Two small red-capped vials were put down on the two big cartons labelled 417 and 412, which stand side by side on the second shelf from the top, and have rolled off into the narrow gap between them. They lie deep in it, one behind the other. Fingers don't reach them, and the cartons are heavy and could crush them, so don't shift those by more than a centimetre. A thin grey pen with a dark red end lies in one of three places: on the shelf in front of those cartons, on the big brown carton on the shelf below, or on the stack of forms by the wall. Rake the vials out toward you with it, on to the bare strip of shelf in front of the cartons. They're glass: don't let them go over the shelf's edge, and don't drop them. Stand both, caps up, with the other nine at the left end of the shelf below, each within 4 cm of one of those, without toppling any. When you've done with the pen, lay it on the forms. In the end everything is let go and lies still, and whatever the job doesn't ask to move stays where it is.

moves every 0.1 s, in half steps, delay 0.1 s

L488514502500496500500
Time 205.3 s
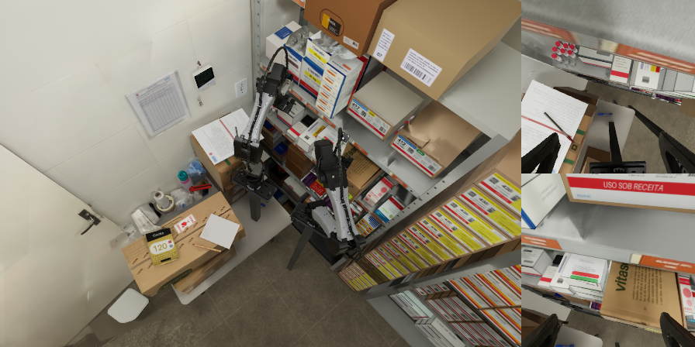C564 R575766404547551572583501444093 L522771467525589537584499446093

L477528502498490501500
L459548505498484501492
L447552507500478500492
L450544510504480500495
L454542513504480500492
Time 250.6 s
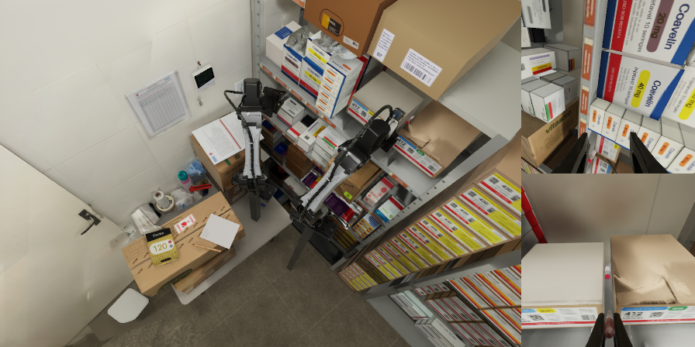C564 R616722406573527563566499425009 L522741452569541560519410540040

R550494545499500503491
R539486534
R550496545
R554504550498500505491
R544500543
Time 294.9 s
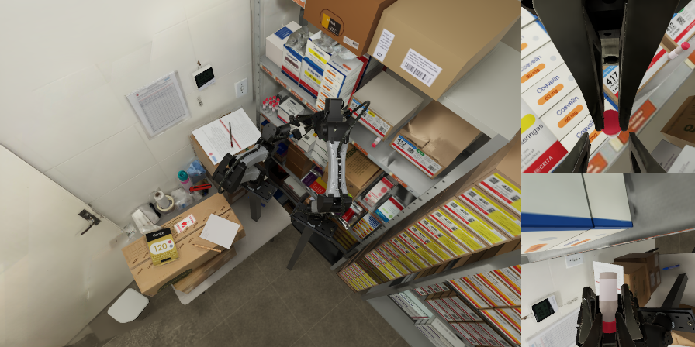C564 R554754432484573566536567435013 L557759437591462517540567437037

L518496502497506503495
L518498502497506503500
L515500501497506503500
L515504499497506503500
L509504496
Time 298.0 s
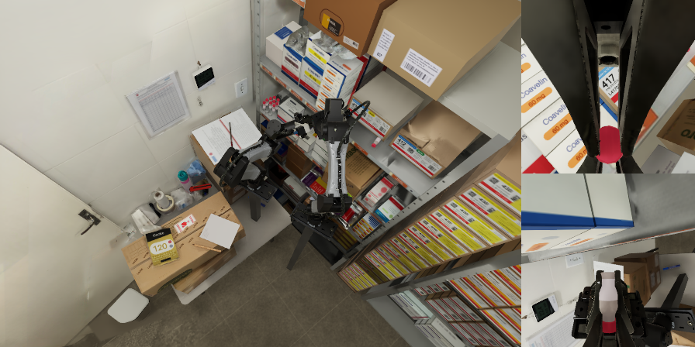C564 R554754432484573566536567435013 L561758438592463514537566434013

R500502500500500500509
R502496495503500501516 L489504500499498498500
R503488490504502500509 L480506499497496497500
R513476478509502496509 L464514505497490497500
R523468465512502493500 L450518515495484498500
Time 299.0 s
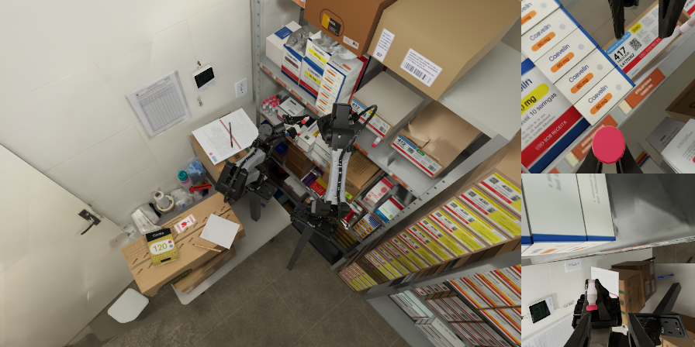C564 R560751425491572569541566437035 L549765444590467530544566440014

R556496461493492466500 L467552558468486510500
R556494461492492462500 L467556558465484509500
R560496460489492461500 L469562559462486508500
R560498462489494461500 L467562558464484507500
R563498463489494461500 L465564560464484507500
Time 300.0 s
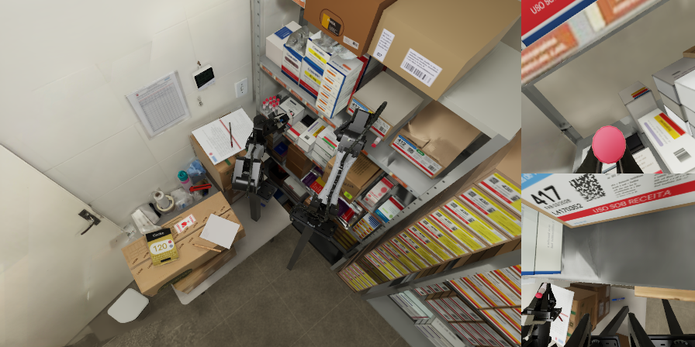C564 R582752414517578561565538434035 L535789468581498559553546429014

R561494459489494461500 L462546562478480504500
R560496462489492461500 L460538563480478503500
R564496465489492461500 L459536567482478503500
R543492479492492469500 L470518550490482502500
R543490484495492470500 L469520553490482502500
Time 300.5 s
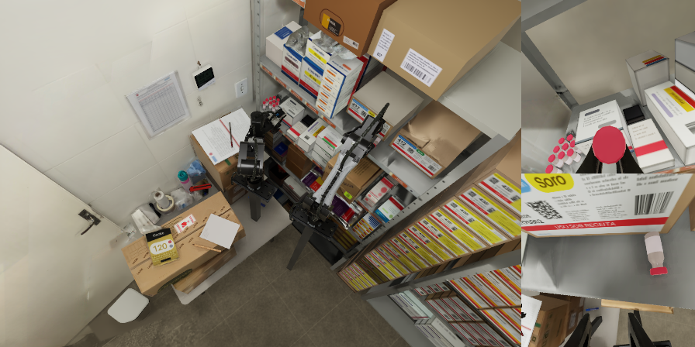C564 R594753406532577555573517433035 L527805479572516567560532427014

R547490482495494470500 L466522556490482502500
R555492477496494467500 L458536570484478502500
R541488484498494473500 L468522555490482502500
R531486492500494477500 L467520553490482502500
R526484494500494478500 L465524559490480502500
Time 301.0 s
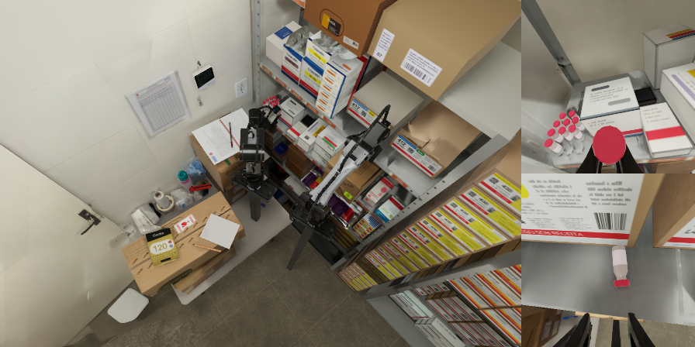C564 R601754403540575552575505434035 L523813486566526570566525429014

R529486491500496478500 L456540568484476502500
R523488493500498483500 L465530554487480501500
R514486497502498489500 L463528555487480501500
R509486501503498490500 L460532558485478499500
R508488499503500492500 L452546570480476499500
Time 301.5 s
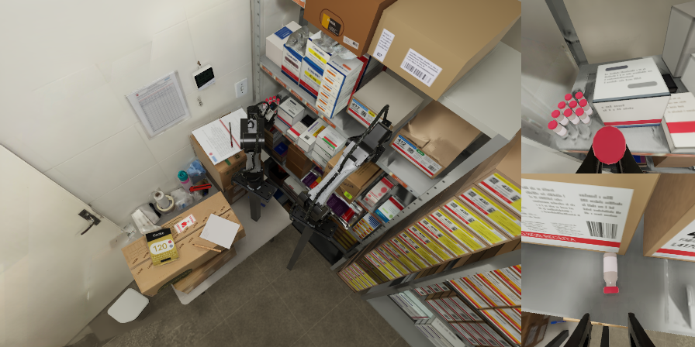C564 R604754402544573552577498437035 L517822495558536573573518434014

R506488500504500494500 L462534553484480498500
R506490498504502494500 L464536552484480498500
R504490499 L464538557483478496500
R502492499 L460544564481478496500
R502496499 L467548564481480496500
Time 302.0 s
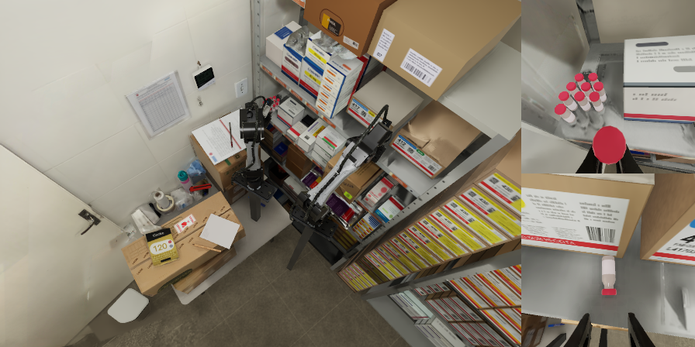C564 R604752402546571553577497437035 L511833504550547573579510439014

L477540556484484498500
L483536551488488496500
L488522537492490497500
L495518532494494496500
L501514530497496497500
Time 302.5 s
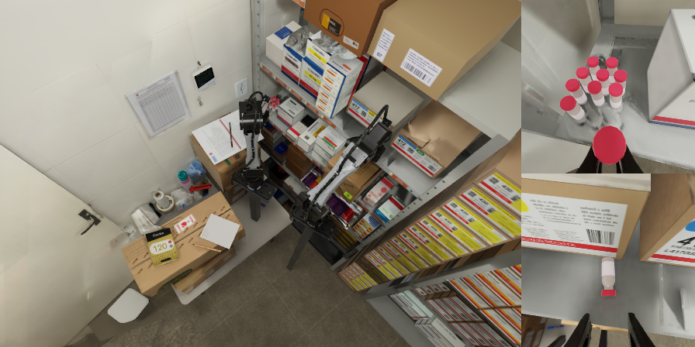C564 R605752402546571553577497437035 L509840511546553571582506443014

L504512533
L505512530
L506510526499496496500
L508508527
L506508528499498496500
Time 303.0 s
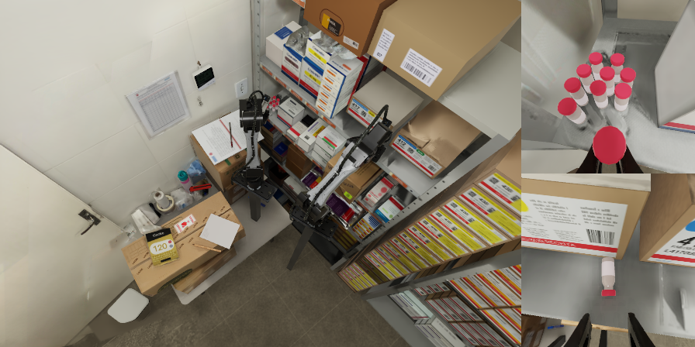C564 R605752402546571553577497437035 L509843514546554570582505442014

L506508528
L505504524
L505502518
L503502514
L503500514
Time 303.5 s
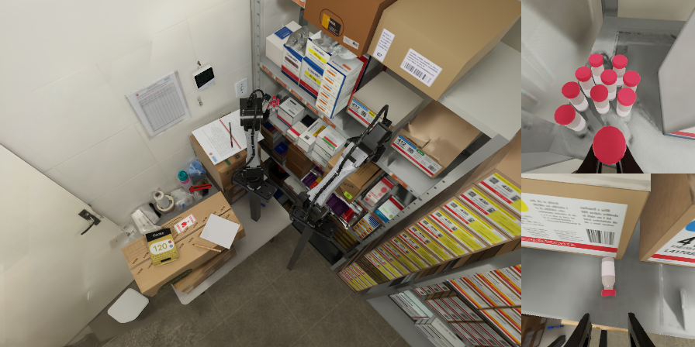C564 R605752402546571553577497437035 L510844516547554570581504442014

L501500515
L502498512
L501498508
L500496506
L500496506
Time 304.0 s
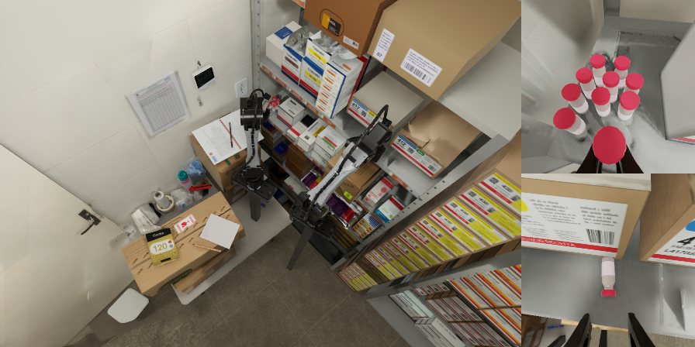C564 R605752402546571553577497437035 L510845517547555570582502443014

L500494504
L500496504
hold
hold
hold
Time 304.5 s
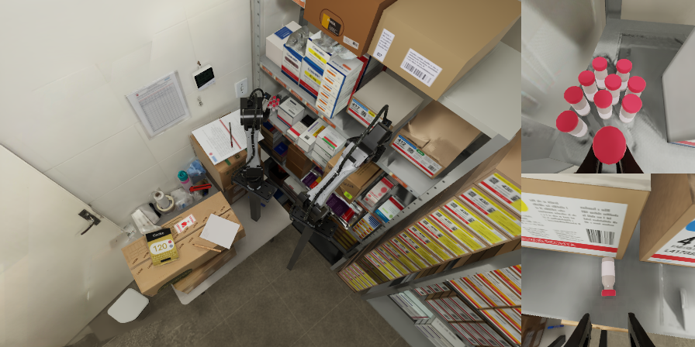C564 R605752402546571553577497437035 L510844518546554570582503443014

hold
R503506503497500503500 L503504501
R505512507496498506500 L505508502
R511524513493498509500 L506514504498502501500
R515532518491498510500 L508516505
R513530517491498510500 L507514506498502501500
R511526517493498509496 L505514502497502499500
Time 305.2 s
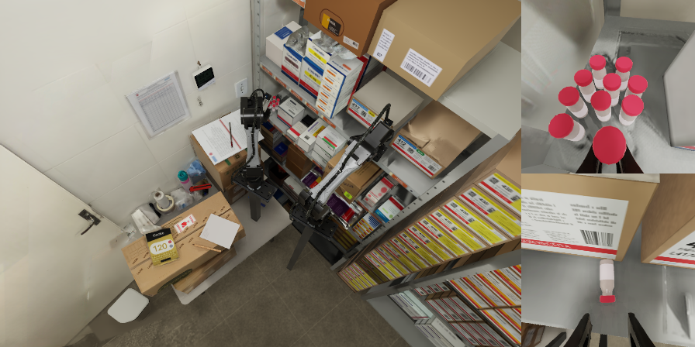C564 R606755403544574551577498437035 L511846519547554570582503443014

R510520515494496507500 L503514503
R508520514494498507500 L503514501496502500500
R508518514494498507500 L503512501
R506518515494496507500 L502512499
R507516512496498506500 L502518495494502500500
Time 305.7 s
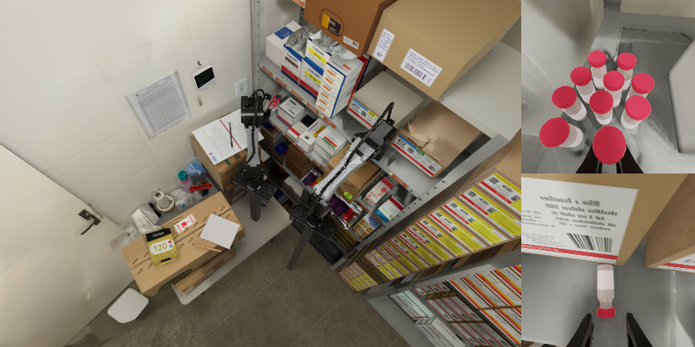C564 R609758405541577549577499437032 L511849520547555569582502442014

R504510509497498503500 L503520492494502500500
R501506508 L502516495
R500506506 L502512493
R500506506 L501512491
R500506506 L503512490
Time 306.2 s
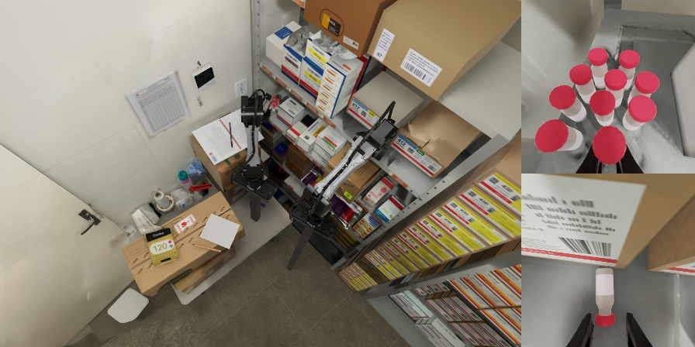C564 R609759406540578548577499437032 L511850521547555569582502442014

R500504506 L503512490
R500504506 L503512490
R500502506 L503512490
R501502504 L503512490
L503512490
L501512491
L501512491
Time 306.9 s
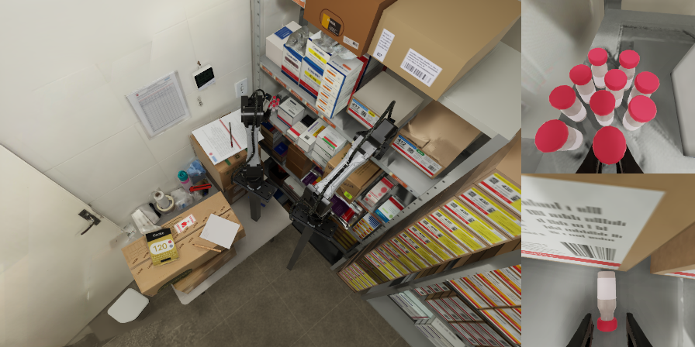C564 R610760407540578548578499437032 L512850521548555569581502442014

L501512491
L501512491
L501512491
R497502499499500503495 L501512491494500500514
R497502499499500503495 L501510491494500500512
R497502499499500503492 L501510491494500500507
R499502496498500501492 L501512491
R499500496498500501492 L501512491
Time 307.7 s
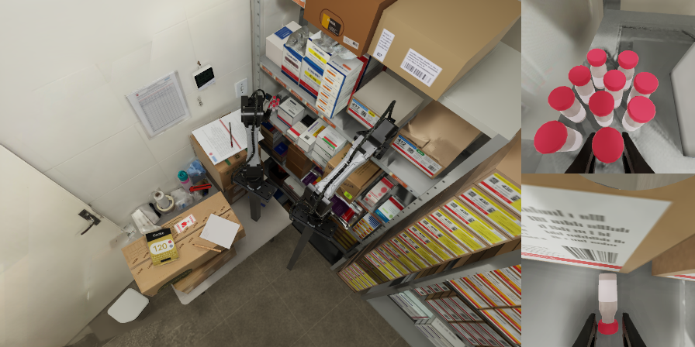C564 R609760407539578549578500438022 L512850521548555569581502442025

R499500496498500501492 L501510491
R499500496498500501492 L500508494
R499500496498500501493 L500508494
R499500496498500501494 L500508494
R499500496500500500495 L500508494
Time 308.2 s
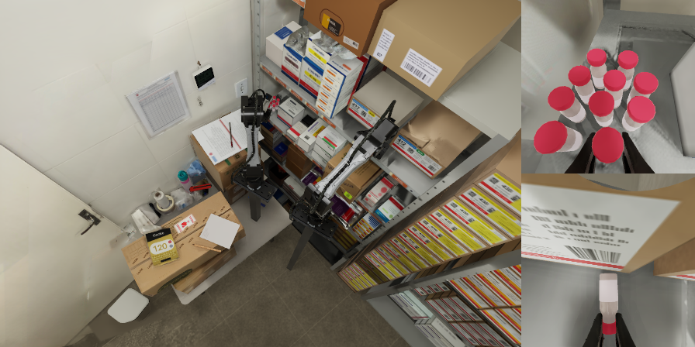C564 R609760407538579549578500438013 L512850521548555569581502442025

R499502498500500500495 L500508494
R499502498500500500506 L500508494
L500508494
L500508494
L500508494
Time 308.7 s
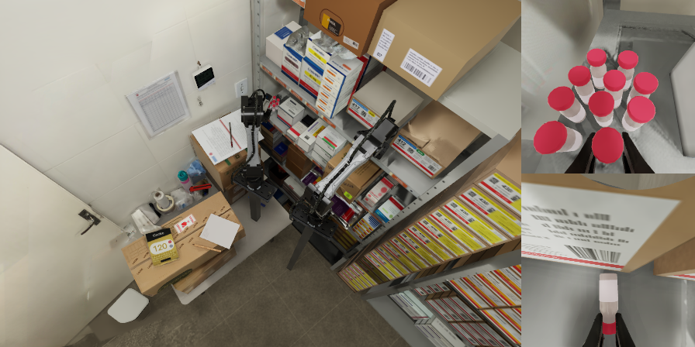C564 R609760407538579548578500438013 L512850521548555569581502442025

L500508494
L500508494
L500508494
L500508494
L500508494
L500508494
L500508494
L500508494
L500508494
R497492497501500497500 L496504491
R494482496504500494500 L493498488497498499500
R485466495510500492500 L488490481498496501500
R478450493515502490500 L481480473500494500500
R460442502524502495500 L474464465504492500500
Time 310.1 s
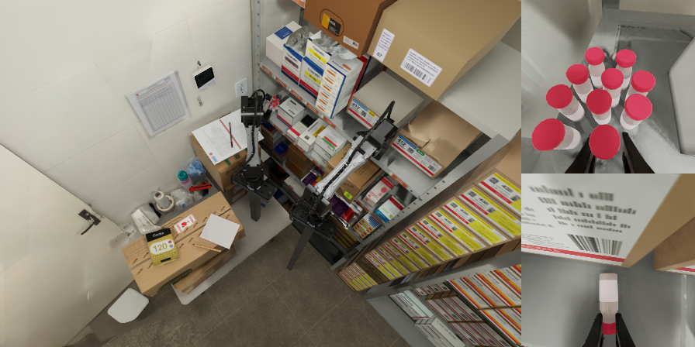C564 R608759406538579548578500438013 L512850519548555568581501442025

R446438514530504501500 L468446467509492501500
R431446527533506513500 L473426468518494502500
R425458533533510524500 L478406470529498502500
R442466529528512523500 L486402491535500502500
R446472527526514524500 L497378503548506501500
